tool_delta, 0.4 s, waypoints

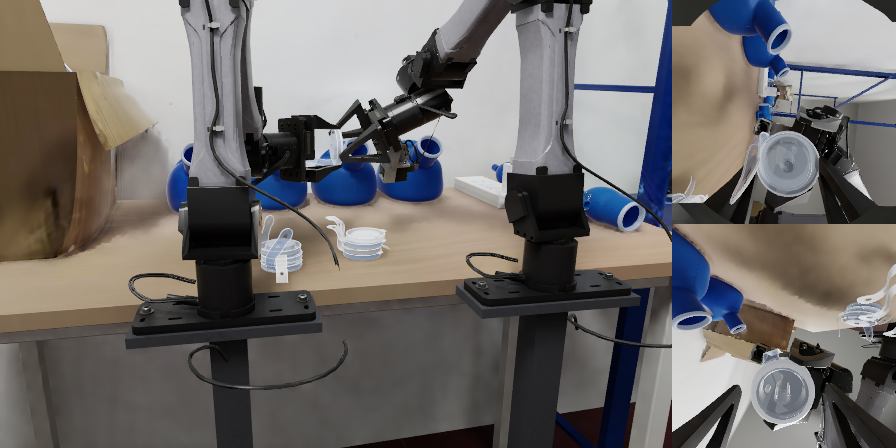R 10 109 922, -91 41 -6, 20 30 -93, 89. L -6 113 916, 79 4 61, -2 -100 8, 62. Camera 276, 0 26 96, 100 0 0

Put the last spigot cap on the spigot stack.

R508501487499500501501 L503497482500500500488
